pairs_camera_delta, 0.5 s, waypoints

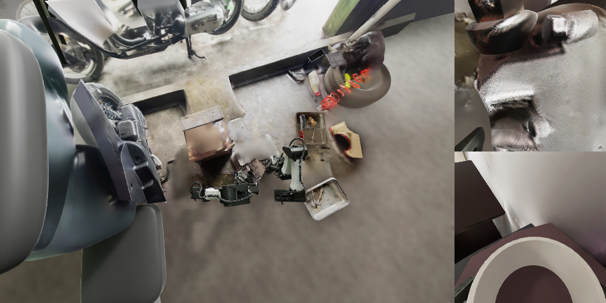R 286 109 1165, -76 -21 62, 38 64 67, 94. L 135 235 1112, 13 -15 98, 79 -58 -19, 94. Camera 1244, -1 -22 -98

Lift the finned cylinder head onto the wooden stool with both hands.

R: position x=+1 y=+0 z=+0 rotation rx=-0.3 ry=+0.2 rz=+0.1 grip=+1 | L: position x=+0 y=+0 z=+17 rotation rx=+0.0 ry=+0.4 rz=+0.2 grip=+1
